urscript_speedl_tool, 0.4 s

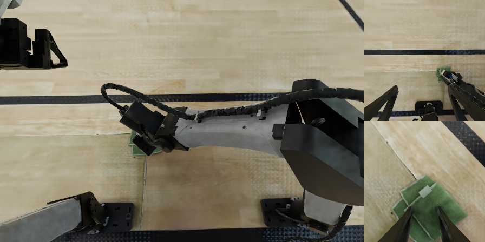R -119 528 212, -42 86 30, 60 2 80, 48. L -277 239 250, 0 88 47, 100 -2 2, 93. Camera 551, 1 89 46, 100 -1 0

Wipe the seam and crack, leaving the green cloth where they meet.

speedl(in_tool([0.066, 0.002, -0.039, 0.01, 0.04, 0.01]), a=5) # right
rq_move(123) # right
speedl(in_tool([0.000, 0.000, 0.000, 0.00, 0.00, 0.00]), a=5) # left
rq_move(0) # left
